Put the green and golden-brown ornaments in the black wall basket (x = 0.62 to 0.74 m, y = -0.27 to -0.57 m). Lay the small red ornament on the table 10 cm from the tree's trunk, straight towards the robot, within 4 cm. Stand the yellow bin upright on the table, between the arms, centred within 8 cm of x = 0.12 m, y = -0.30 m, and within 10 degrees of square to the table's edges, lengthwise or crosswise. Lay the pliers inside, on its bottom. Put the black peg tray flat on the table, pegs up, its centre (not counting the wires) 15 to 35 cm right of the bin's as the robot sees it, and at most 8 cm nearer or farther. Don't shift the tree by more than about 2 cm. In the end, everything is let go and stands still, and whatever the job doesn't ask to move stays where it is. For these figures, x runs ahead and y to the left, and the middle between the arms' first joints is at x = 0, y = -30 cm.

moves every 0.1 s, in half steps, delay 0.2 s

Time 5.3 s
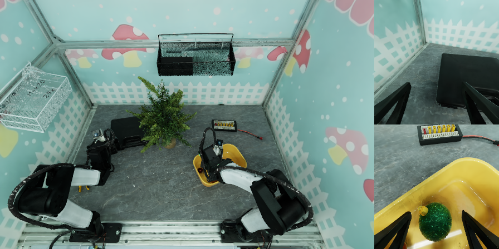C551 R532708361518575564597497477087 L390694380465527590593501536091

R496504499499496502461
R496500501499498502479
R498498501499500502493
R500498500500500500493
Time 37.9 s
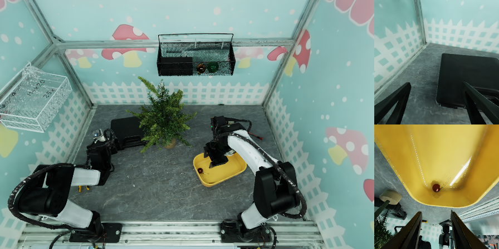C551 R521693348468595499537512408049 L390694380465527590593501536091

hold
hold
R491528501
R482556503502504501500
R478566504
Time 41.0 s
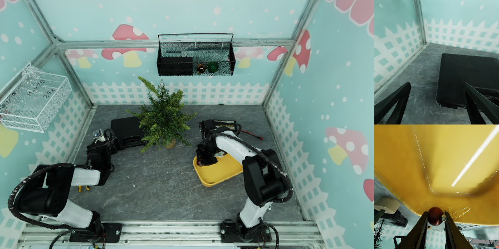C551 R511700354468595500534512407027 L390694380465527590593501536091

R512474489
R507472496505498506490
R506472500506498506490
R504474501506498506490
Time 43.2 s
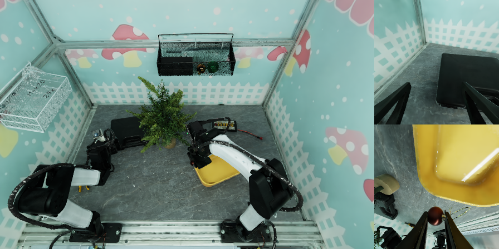C551 R502694348480597513555522420027 L390694380465527590593501536091

R481504509542486467500
R480504511543486467500
R479508513544486465500
R479514513543484463500
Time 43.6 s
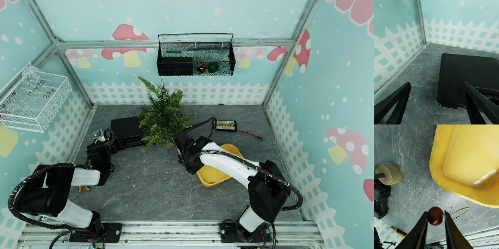C551 R496693346490595529568528433027 L390694380465527590593501536091

R478518516543484463500
R478522518543482461500
R479522521545480462500
R478522523545480462500
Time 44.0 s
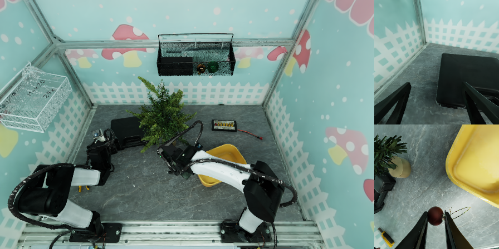C551 R489693345497589546579530447027 L390694380465527590593501536091

R477522527545480462500
R476522530547478462500
R476526532547478462500
R476526532547478464500
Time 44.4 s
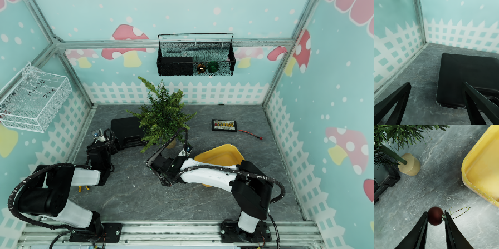C551 R483696346503579561589526463027 L390694380465527590593501536091

R472526535547478464500
R471526535548476465500
R468526536548476465500
R466526536548476465500
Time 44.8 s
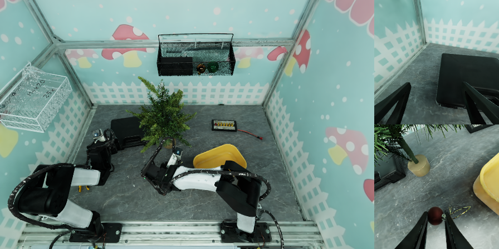C551 R478700350504566575596517480027 L390694380465527590593501536091

R465528546549478469500
R466528550547478470500
R475518540538486478500
R485512543529492488500
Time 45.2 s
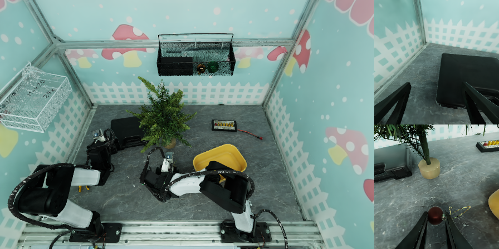C551 R472707354501551586600503497027 L390694380465527590593501536091

R493506544521498494500
R502514547516502496500
R509522540512504495500
R507520525507504496500
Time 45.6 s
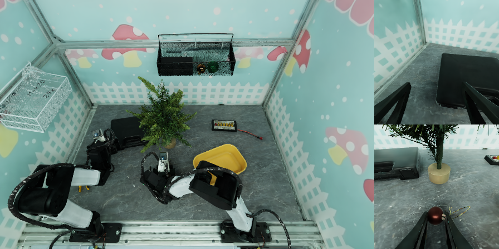C551 R468708359497542590600499503027 L390694380465527590593501536091

R505516518507504498500
R503516518504504499500
R504520520
R506522523
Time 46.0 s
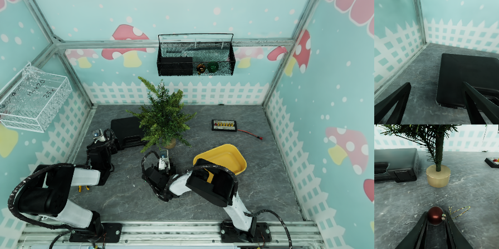C551 R469710362498541591600498503027 L390694380465527590593501536091

R501520523
R498516520
R498512514
R499510510
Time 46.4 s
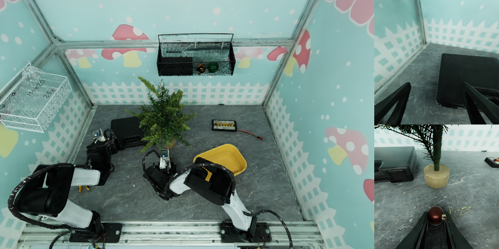C551 R470712365499541591600497502027 L390694380465527590593501536091

R498508508
R500510508
R500510506
R502508507
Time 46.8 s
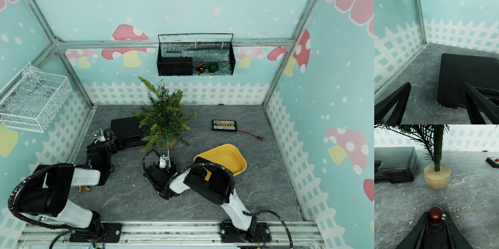C551 R469712365499540591600497503027 L390694380465527590593501536091

R503504505502502501514
R501498502502502501513
R502496501502502501510
hold
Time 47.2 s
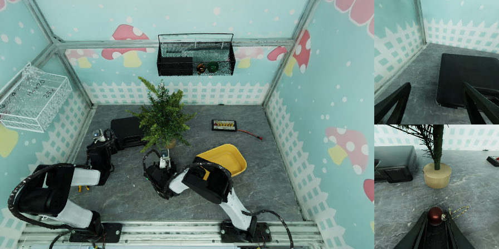C551 R469713366499540592600498502038 L390694380465527590593501536091

hold
hold
hold
hold
hold
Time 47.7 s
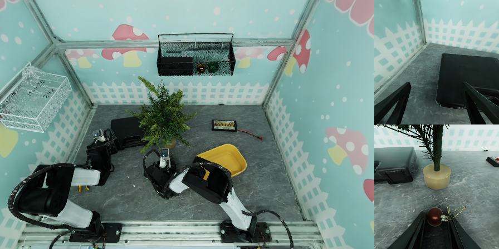C551 R469713366499540592600498502038 L390694380465527590593501536091

hold
R501488477
R501476456
R503448436492496498500
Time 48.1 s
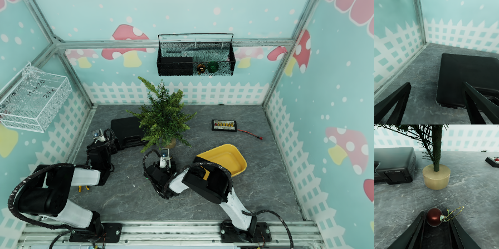C551 R470713366500539592600497501038 L390694380465527590593501536091

R502420419487494500500
R518390422477490499500
R535384427468490496500
R562418448461488492500
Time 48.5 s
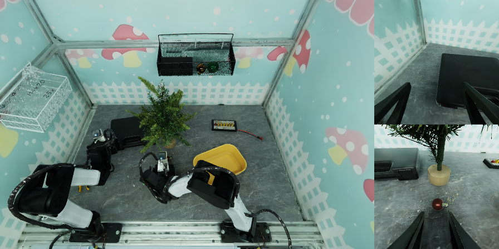C551 R468703356497542590600497505038 L390694380465527590593501536091

R581452462457486489500
R595486470456484487500
R605512480457484485500
R604520482460480486500
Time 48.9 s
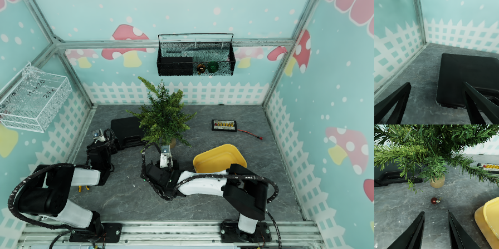C551 R476687352492555583600500509038 L390694380465527590593501536091

R598520482462478488500
R565518480471480491500
R557514484473480494500
R565516486471478493500
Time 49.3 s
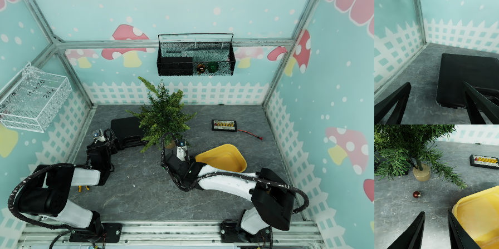C551 R493688353493567574599497512038 L390694380465527590593501536091

R583516488468478494500
R563510486476482497500
R555510483476478497500
R555514483472474496500
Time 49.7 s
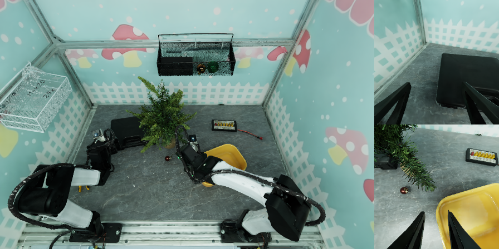C551 R505688356492574567599497514038 L390694380465527590593501536091

R576514490468476496500
R557510486475480499500
R547506483475476501500
R546502487474472503500
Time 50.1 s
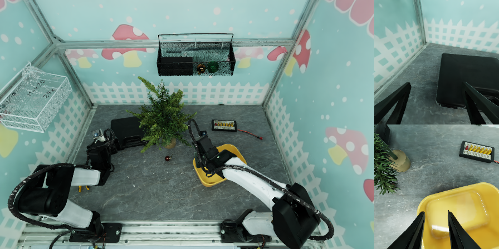C551 R518689358493582557598496518038 L390694380465527590593501536091

R564494496474474503500
R543488496482478505500
R533492493480474504500
R540500493476472503500
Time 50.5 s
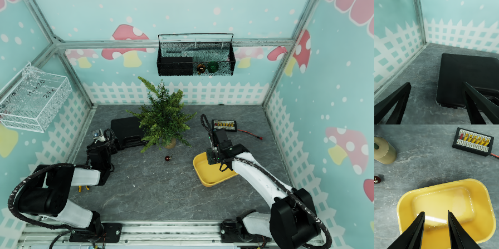C551 R530689359492587549598497521038 L390694380465527590593501536091

R560500502472474504500
R543498496478478504500
R535496494477476506500
R538496493477474508500
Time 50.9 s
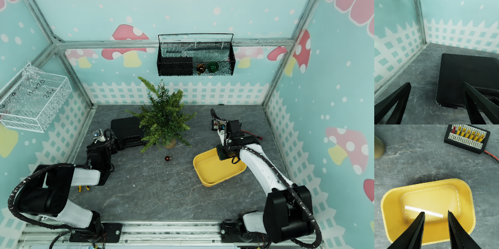C551 R541689362491592539597498526039 L390694380465527590593501536091

R552494501475476507500
R540496498479480506500
R524496491481478509500
R517496486483480509500
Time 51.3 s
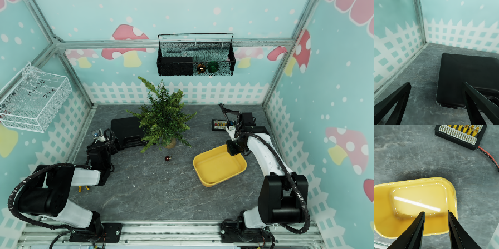C551 R551689366490595529595500531039 L390694380465527590593501536091

R516494490484482510500
R516494490486486510500
R507496490486486510500
R502496488488488511500
